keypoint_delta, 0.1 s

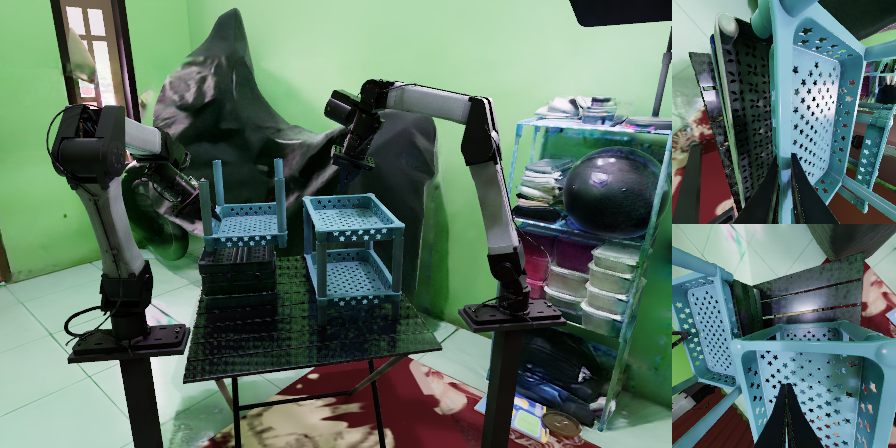R 12 258 1083, -34 93 15, 94 33 7, 2. L -300 336 1074, 59 75 29, 76 -64 11, 12. Camera 504, 0 31 95, 100 0 0

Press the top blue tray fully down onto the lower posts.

R495504505524510497517504496 L500500500491507499509492501
